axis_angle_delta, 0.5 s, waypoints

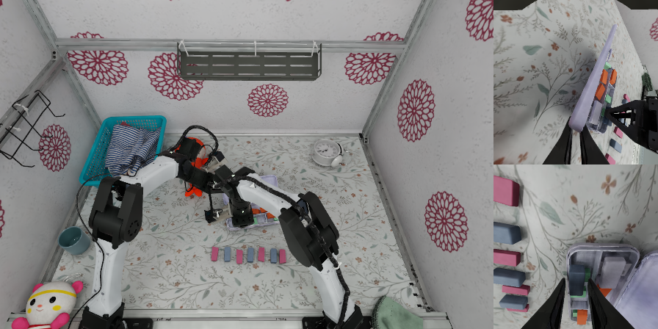R 318 -38 34, 2 0 -100, 98 17 1, 33. L 431 32 63, 1 -72 -69, -64 -53 55, 11. Camera -111 -50 875, 63 -1 -78, -1 -100 0

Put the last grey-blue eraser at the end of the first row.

right position: -0.2 0.1 -0.1; rotation: 0.48 0.87 0.00 0.8; gripper: 0.9
left position: 0.0 0.0 0.0; gripper: 0.6
